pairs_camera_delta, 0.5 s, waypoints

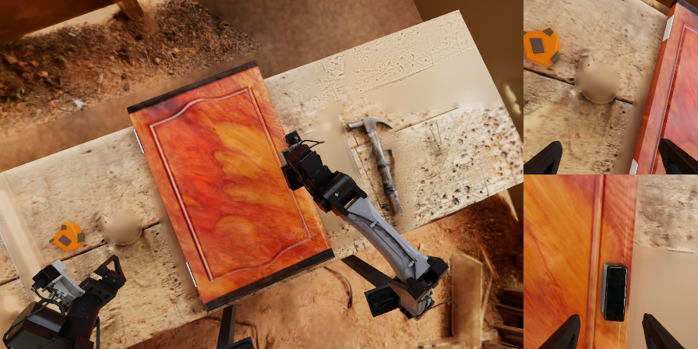R 94 -31 831, -25 -31 92, 90 -43 10, 58. L -387 232 686, -18 -47 87, 76 -63 -18, 91. Camera 917, 6 -4 -100

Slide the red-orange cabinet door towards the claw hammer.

R: position x=+2 y=-8 z=+0 rotation rx=+0.7 ry=+2.0 rz=+3.4 grip=-1 | L: position x=+83 y=+18 z=-46 rotation rx=+4.0 ry=+5.5 rz=+8.9 grip=+1
